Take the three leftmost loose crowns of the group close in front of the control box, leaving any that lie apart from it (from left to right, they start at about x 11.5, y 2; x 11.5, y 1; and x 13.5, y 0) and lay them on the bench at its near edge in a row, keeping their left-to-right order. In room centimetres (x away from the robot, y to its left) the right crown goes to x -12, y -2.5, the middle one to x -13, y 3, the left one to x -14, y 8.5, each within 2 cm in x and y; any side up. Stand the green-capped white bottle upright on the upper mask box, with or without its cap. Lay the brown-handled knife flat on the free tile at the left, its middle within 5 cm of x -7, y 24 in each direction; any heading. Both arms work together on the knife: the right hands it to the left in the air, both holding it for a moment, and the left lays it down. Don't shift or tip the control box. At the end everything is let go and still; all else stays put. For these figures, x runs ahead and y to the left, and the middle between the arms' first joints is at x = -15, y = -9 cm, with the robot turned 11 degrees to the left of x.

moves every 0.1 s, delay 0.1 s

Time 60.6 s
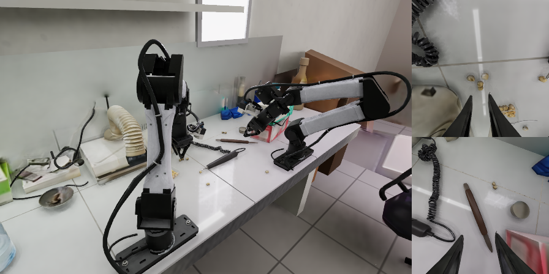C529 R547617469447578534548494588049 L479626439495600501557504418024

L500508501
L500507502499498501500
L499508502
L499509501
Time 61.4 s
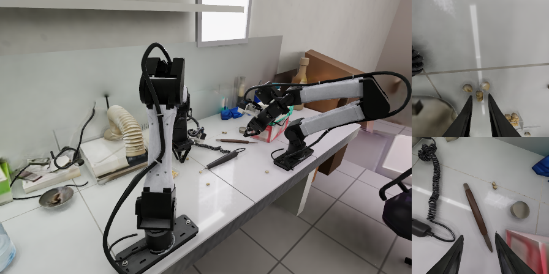C529 R547617469447578534548494588049 L479631439495600498557501418024

hold
hold
L499500500501498501482
L499500500500499501482
L499500500500500501494
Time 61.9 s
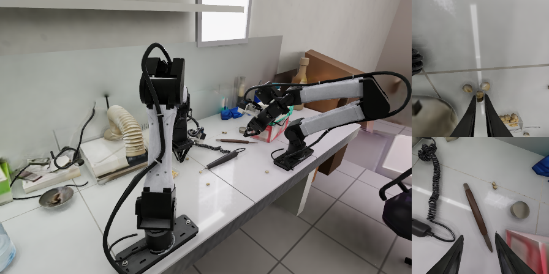C529 R547617469447578534548494588049 L479631439495600498558501419010

hold
hold
hold
hold
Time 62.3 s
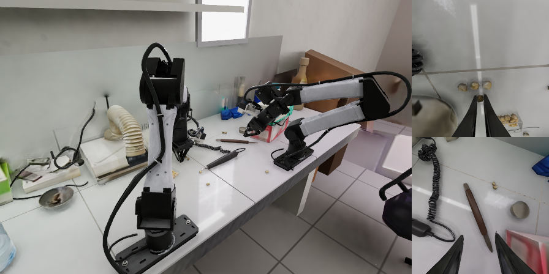C529 R547617469447578534548494588049 L479631439494600498558502419010

hold
L500496500501500500500
L500491500502500500500
L500481501505500500500
L500471502507500499500
L504462489506500499500
L508459474504500500500
L511468461
L512478457
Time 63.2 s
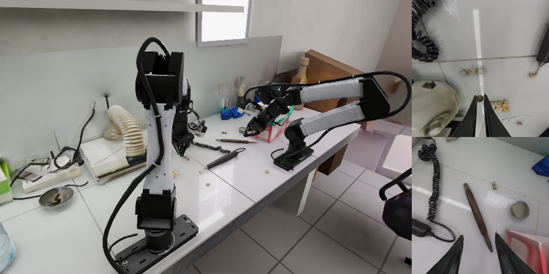C529 R547617469447578534548494588049 L481620434494600504557506418010

L510485456
L510492455499498500500
L510496454
L511499454499498500500
